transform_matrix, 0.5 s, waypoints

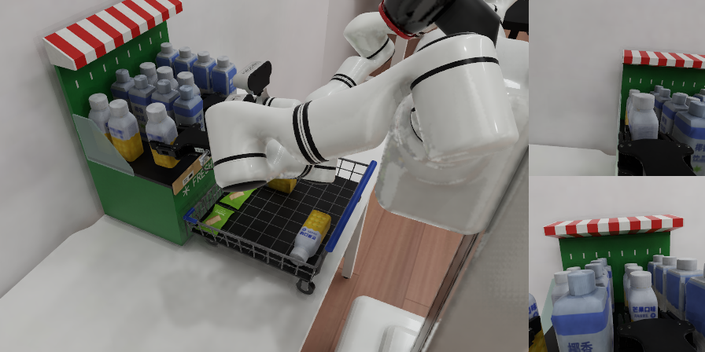R 543 -61 255, 98 0 -18, 0 -100 0, 46. L 486 110 285, 98 1 -17, 2 -100 6, 46. Camera 6 646 783, 33 -68 -65, -90 -44 0
right matrix: 0.181 0.000 0.984 0.543 0.001 -1.000 -0.001 -0.061 0.984 0.001 -0.181 0.255; gripper: 0.046
left matrix: 0.173 0.020 0.985 0.486 0.064 -0.998 0.009 0.110 0.983 0.061 -0.174 0.285; gripper: 0.046

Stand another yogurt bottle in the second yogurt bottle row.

right matrix: 0.180 0.000 0.984 0.543 0.001 -1.000 0.000 -0.061 0.984 0.001 -0.180 0.255; gripper: 0.002
left matrix: 0.144 0.004 0.990 0.528 0.000 -1.000 0.004 0.102 0.990 -0.001 -0.144 0.272; gripper: 0.000
